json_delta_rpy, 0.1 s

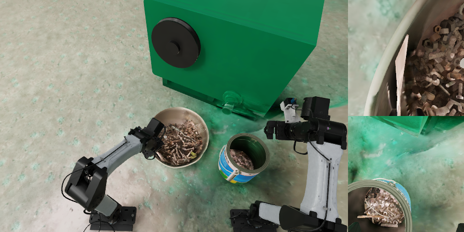R 281 -358 316, 48 1 -88, -2 -100 -2, 95. L 290 138 89, 24 -14 -96, 61 -75 26, 19. Camera -81 43 974, 54 1 -84, 2 -100 0

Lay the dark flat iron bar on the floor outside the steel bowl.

{"left": {"position": {"x": -0.2, "y": 0.1, "z": -2.0}, "grip": 0.21}}
